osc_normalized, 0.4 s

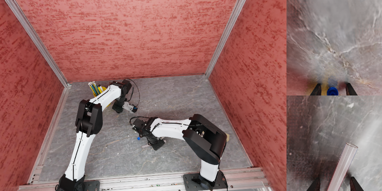R 206 -95 17, 10 -19 -98, -87 -49 1, 41. L 448 131 14, 7 20 -98, -94 35 0, 34. Camera -72 -15 816, 62 -3 -79, -6 -100 -2

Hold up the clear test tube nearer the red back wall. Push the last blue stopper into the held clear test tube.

[0.002, 0.002, 0.001, 0.000, 0.000, 0.000, 1.00, 0.000, 0.002, -0.001, 0.007, 0.002, 0.001, 1.00]
